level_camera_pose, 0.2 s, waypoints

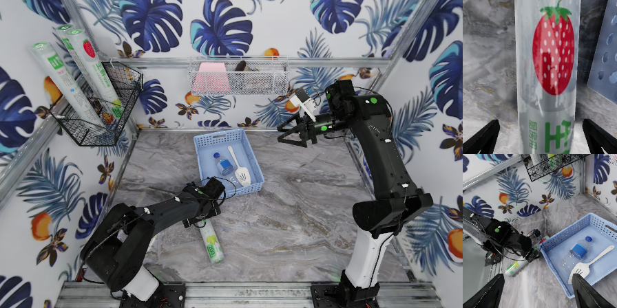R 155 439 438, -92 38 4, 19 35 92, 73. L -122 783 330, -16 95 27, 91 3 42, 91. Camera 808, 0 78 63, 100 0 0
R539610359408538504519535592073 L470696332484595527591503542091

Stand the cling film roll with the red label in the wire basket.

R539610359408538504519535592074 L470696334486595529591501541092
